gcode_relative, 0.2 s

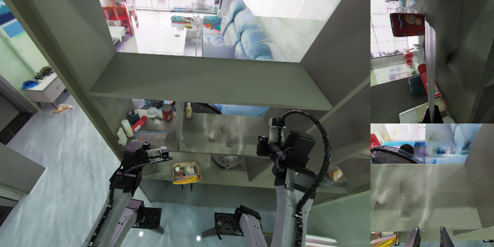R 273 -282 613, 85 -4 -53, -3 -100 3, 23. L 284 218 489, 89 0 -45, -45 -2 -89, 3. Camera -81 31 1127, 62 1 -79, 6 -100 3

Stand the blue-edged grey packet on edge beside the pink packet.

T1 G91 G1 X0.0 Y0.0 Z0.0 A0.0 B0.0 C0.0 S23.9
T2 G91 G1 X-20.5 Y-2.9 Z6.6 A-1.7 B3.5 C1.2 S0.0
